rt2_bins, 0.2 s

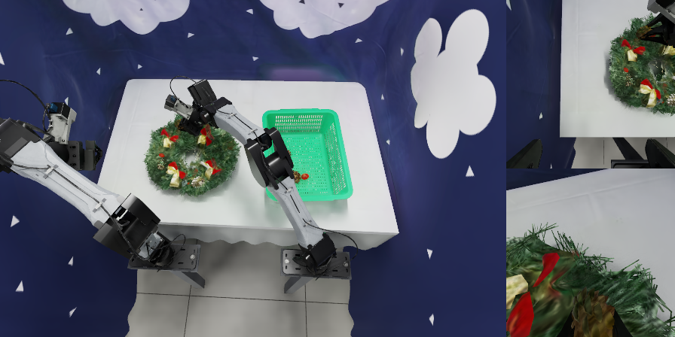R 441 230 77, 16 71 -69, 97 -24 -2, 25. L 186 397 307, 55 -1 -83, 0 -100 1, 92. Camera -171 -43 953, 46 2 -89, 4 -100 1

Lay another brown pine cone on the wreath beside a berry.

0 128 128 128 128 128 128 255 128 128 128 128 128 128 0
